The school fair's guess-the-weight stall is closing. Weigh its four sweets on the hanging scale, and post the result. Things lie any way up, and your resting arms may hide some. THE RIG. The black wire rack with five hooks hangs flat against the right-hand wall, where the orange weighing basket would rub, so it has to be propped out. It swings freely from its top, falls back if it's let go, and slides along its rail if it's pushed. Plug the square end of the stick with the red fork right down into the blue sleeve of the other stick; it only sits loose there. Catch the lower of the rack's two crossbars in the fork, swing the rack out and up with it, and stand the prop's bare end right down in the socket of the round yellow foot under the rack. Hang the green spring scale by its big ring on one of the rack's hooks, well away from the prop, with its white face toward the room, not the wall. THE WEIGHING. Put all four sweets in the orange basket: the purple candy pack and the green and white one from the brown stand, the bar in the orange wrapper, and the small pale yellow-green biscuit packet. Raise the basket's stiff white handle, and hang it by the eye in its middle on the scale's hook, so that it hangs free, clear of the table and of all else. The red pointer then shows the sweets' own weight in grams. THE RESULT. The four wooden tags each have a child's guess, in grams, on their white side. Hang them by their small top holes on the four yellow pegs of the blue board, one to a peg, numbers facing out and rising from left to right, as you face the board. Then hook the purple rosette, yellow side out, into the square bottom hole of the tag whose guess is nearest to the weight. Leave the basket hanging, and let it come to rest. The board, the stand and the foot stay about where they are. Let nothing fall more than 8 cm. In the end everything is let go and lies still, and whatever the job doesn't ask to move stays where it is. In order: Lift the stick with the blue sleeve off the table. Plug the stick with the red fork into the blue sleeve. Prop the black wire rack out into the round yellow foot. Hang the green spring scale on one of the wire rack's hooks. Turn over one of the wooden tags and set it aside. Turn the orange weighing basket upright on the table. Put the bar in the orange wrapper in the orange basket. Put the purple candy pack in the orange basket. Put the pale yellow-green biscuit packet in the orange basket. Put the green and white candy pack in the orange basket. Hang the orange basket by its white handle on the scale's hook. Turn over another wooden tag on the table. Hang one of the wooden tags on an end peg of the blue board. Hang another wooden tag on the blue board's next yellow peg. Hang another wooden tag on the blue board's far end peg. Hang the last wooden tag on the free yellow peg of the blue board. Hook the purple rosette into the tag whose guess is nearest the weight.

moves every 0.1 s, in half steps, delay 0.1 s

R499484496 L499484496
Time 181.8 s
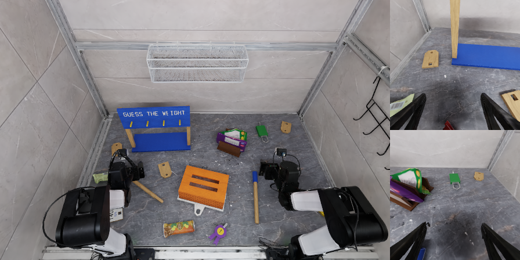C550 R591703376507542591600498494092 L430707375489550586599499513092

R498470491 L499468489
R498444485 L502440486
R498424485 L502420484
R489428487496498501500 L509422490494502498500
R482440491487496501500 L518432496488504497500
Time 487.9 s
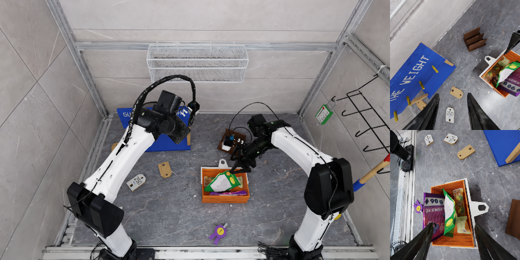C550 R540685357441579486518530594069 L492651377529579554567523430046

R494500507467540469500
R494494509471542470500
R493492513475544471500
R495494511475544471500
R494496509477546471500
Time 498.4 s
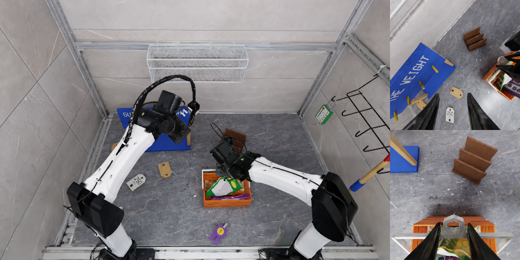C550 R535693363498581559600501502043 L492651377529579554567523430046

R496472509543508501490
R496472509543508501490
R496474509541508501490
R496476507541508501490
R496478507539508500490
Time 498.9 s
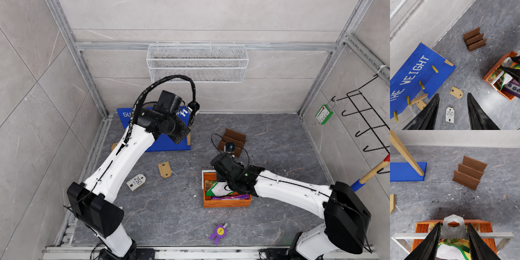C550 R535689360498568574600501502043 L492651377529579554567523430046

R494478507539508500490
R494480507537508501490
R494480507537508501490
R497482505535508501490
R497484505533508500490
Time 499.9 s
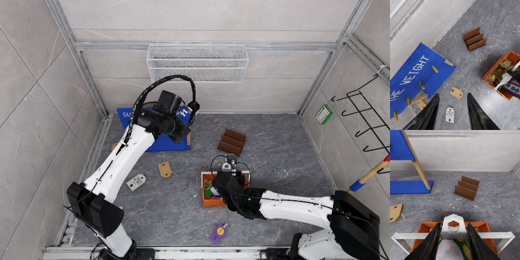C550 R534685356497541591600501502043 L492651377529579554567523430046

R502490501525508500490
R502492501523508500490
R502492501523508500490
R502492501521508499490
R502494501521508499490
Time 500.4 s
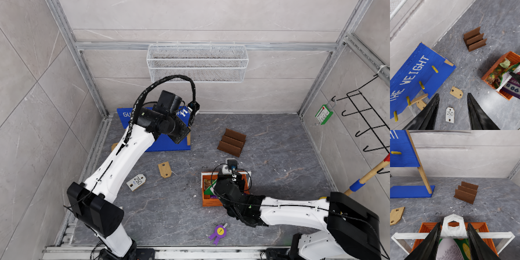C550 R534684354497531595600501503043 L492651377529579554567523430046

R502494501520508501490
R502494501520508501490
R502496501518508501490
R501496502518508501490
R501496502516508500490
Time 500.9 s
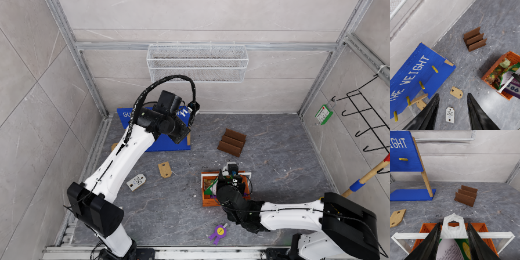C550 R534684353496523597600501503043 L492651377529579554567523430046

R502496501516510500490
R502498499515510500490
R504498499515508500490
R504498499515508500490
R504498499515508500490
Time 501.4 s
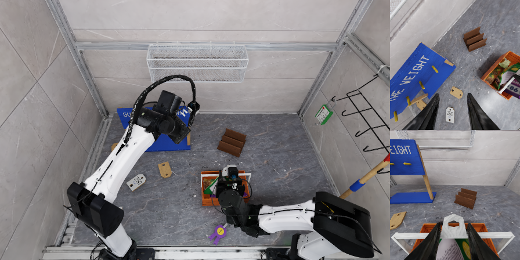C550 R534683352496516599600501503043 L492651377529579554567523430046

R504498499515508500490
R504498499513508499490
R504498499513508499490
R504500499513508499490
R505500497513508499490
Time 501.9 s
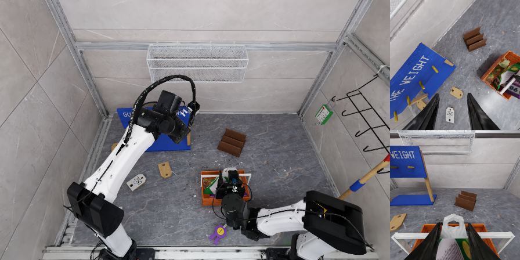C550 R534683351496510599600501503043 L492651377529579554567523430046

R505500497511508499490
R505500497510508501490
R505500497510508501490
R505500497511508499490
R507500498510508501490
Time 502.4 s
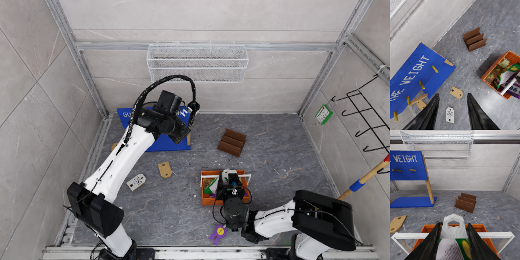C550 R534683350497505600600501503043 L492651377529579554567523430046

R507496498508508500490
R507492498508508500490
R506480500506508500490
R506470500506508500490
R506454502506506502490
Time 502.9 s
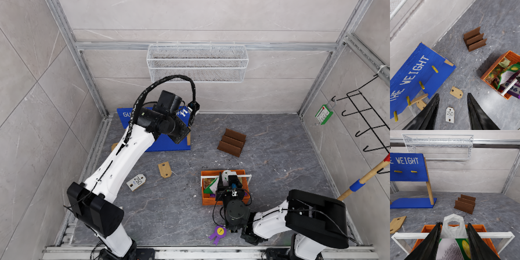C550 R534682349497503600600499503043 L492651377529579554567523430046

R506438502505506503490
R504424501506506508490
R499418502505506512490
R495434505505506512490
R495452505505506514490
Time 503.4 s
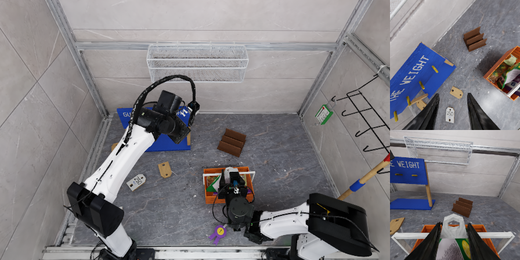C550 R535674349497503600600495503043 L492651377529579554567523430046

R495470505505506512490
R495474505505506514490
R495468505508506517490
R495466505508506519490
R495468505508504519490
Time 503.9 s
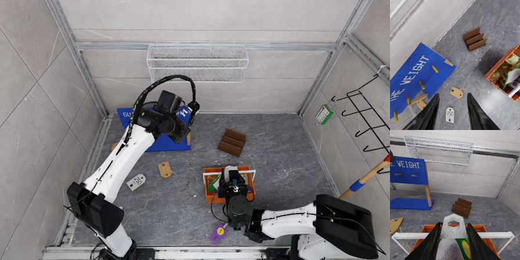C550 R535673349499503600600494502043 L492651377529579554567523430046

R495476503506504516490
R498486501505502512490
R498494499502500507490
hold
hold
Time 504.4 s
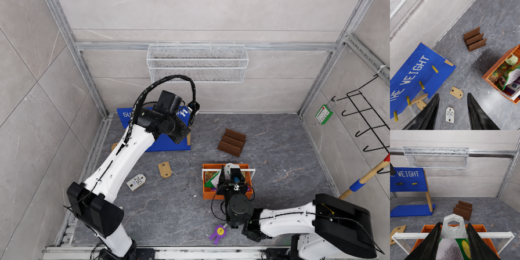C550 R535670350501500600600500499043 L492651377529579554567523430046

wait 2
R498480499
R500460500
R500430500
R502408501
R518406509499506498490
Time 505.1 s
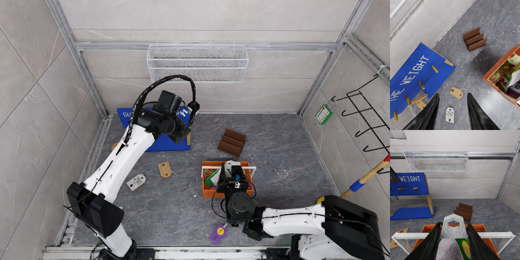C550 R534660350501499600600504499043 L492651377529579554567523430046

R535416517496512493490
R558450532493522488490
R578478543491530485490
R577496539493530486490
R577504539492530490490
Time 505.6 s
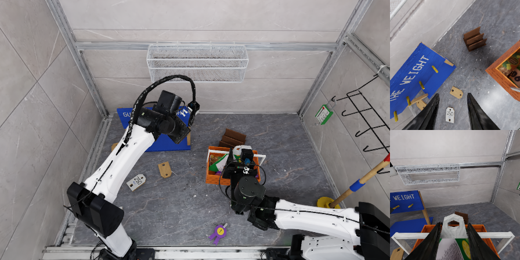C550 R543648356513499599599504487043 L492651377529579554567523430046

R579500537495530495490
R573496536497526497490
R579494537498530499490
R579492537498530499490
R571492535498528499490
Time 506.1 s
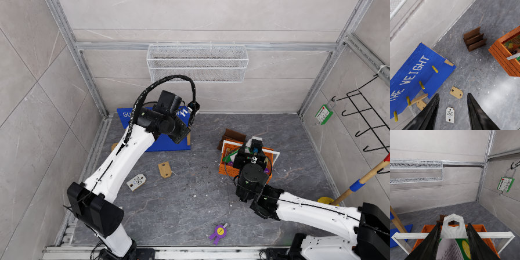C550 R557649363531500595595502469043 L492651377529579554567523430046

R575496538498530499490
R574502540496530499490
R568506539494528498490
R572504540496530499490
R574504540496530499490
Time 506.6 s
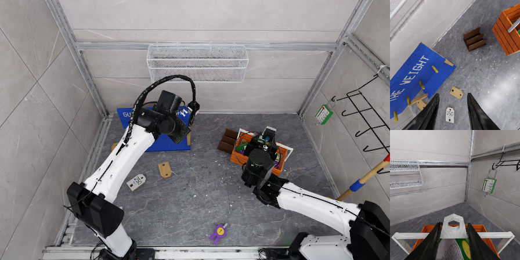C550 R572648371549501587587503451043 L492651377529579554567523430046

R569504537496528499490
R573502538496528499490
R575500538496530499490
R567500536496528499490
R573504538496530499490
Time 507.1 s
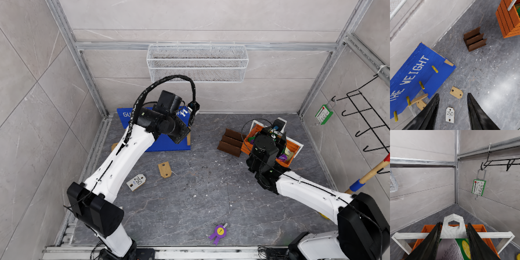C550 R586647379565501576576502435043 L492651377529579554567523430046

R577506537496530501490
R572504533496528501490
R578502535496530501490
R578504535496532501490
R567508530494528498490
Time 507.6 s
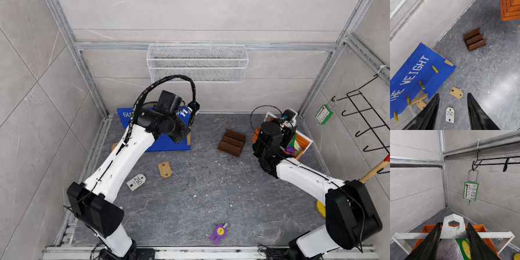C550 R600647387578502563563503422043 L492651377529579554567523430046

R564518523494522498490
R559524518494518498490
R556528515496512499490
R552528514498510499490
R546530512
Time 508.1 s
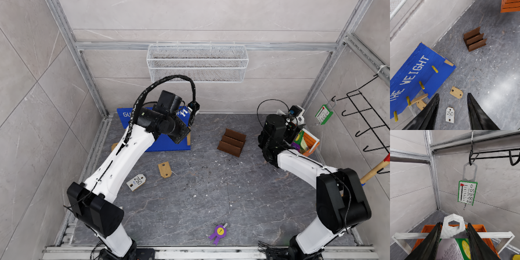C550 R611652391585503553553500415043 L492651377529579554567523430046

R543536511
R541540511
R537544508
R531540506
R522530504
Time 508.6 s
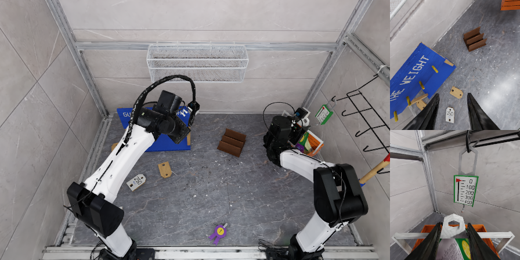C550 R618657393586503551551502414043 L492651377529579554567523430046

R518526503
R518524503
R520528501
R523530500
R523530500494498498490
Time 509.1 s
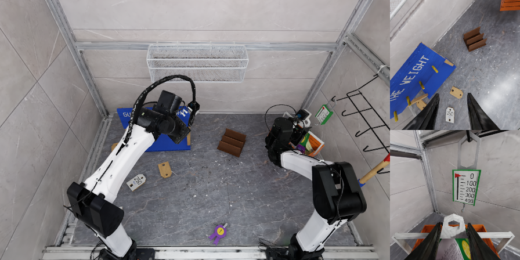C550 R620659394586502551551503414043 L492651377529579554567523430046

R522528502
R516522500
R513518499
R509516498
R509514496
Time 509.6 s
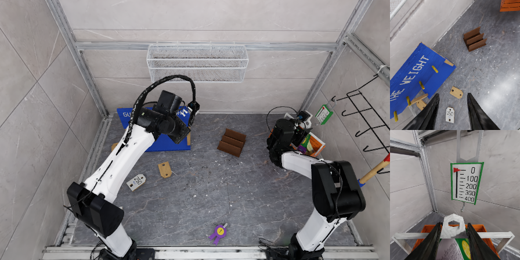C550 R621661394585502552552503415043 L492651377529579554567523430046

R509516496
R509516496494500498490
R509514496
R507508498
hold
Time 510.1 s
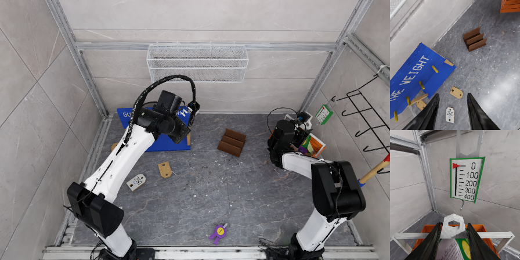C550 R623663394585503552552501415043 L492651377529579554567523430046

hold
hold
hold
hold
hold
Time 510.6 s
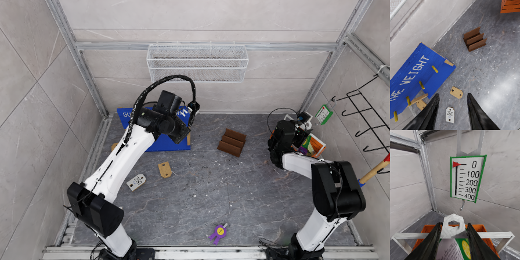C550 R623663394585503553553501415043 L492651377529579554567523430046

R506500500
R512500501
R512500501
R514500502
R514502504
R512500503
R514502504
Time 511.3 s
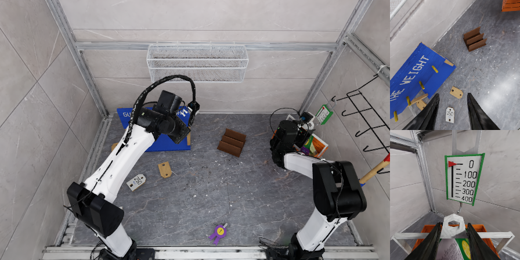C550 R626663394585503552552501415043 L492651377529579554567523430046

R514502504
R512502503
R507500504
R503500503
hold
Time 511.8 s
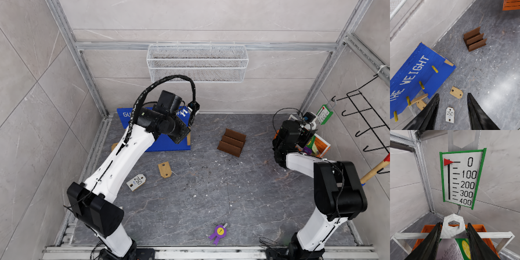C550 R628663394585503552552501415043 L492651377529579554567523430046

hold
hold
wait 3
R506496502
R512496503
R514496504
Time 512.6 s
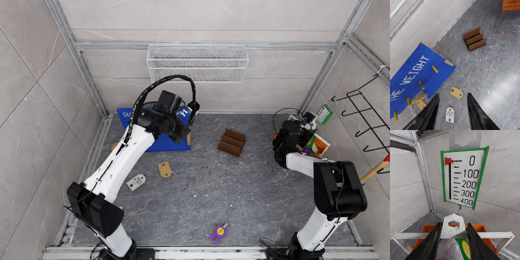C550 R628664394585504553553501415043 L492651377529579554567523430046

R514494504
R513494506
R511492505
R507492506
R503492505
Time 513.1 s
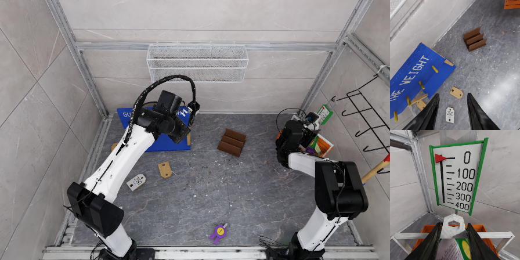C550 R631664394585504552552500415043 L492651377529579554567523430046

R498492506
R498492506
R499490504
R499490504
R499490504
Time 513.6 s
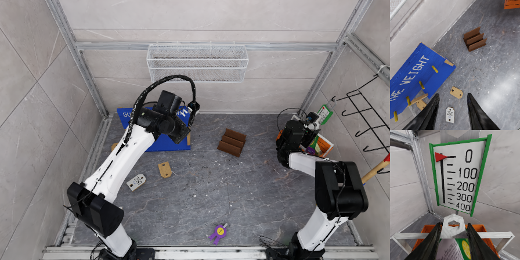C550 R631664395585504552553500415043 L492651377529579554567523430046

R499490504
R499490504
R499494502
hold
hold
hold
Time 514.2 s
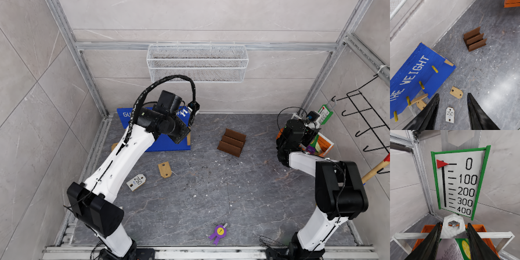C550 R631663395585503552552501415043 L492651377529579554567523430046

R502504501
R508508500
R510514501
R512520501
R508528500
R504532501
R501532498
R499534496
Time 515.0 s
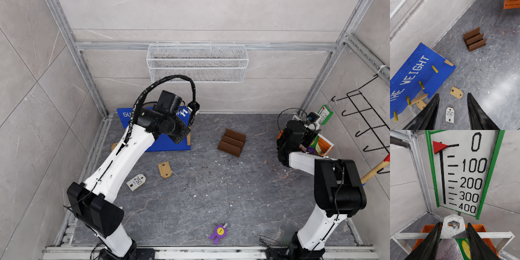C550 R633666396585504552552500415043 L492651377529579554567523430046

R500536494
R498540493
R498550493
R498556491
R499550489492500500526
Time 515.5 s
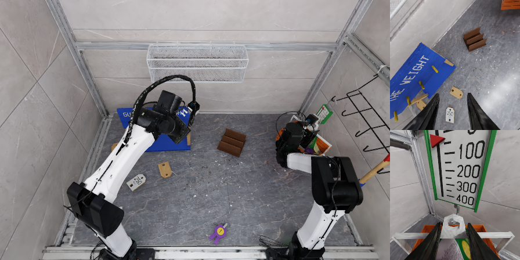C550 R633668397585501553553504415043 L492651377529579554567523430046

R499544489492500500526
R499538489490500499523
R499546489485500500500
R501550490482502499500
R501552490482502499500
